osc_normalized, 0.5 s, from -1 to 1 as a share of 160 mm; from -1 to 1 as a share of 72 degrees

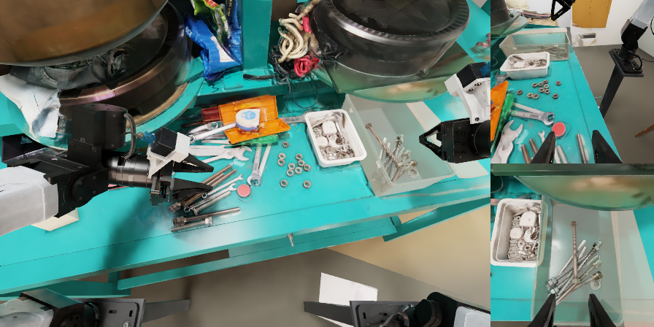R 319 -357 165, 57 11 -81, 18 -98 0, 35. L 240 77 145, 2 -95 -31, -100 -3 2, 37. Camera 53 2 551, 47 1 -88, 1 -100 0

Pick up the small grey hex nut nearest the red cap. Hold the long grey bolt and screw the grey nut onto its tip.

[0.000, -0.001, 0.000, 0.000, 0.000, 0.000, 0.24, 0.000, 0.000, 0.000, 0.000, 0.000, 0.000, 0.20]
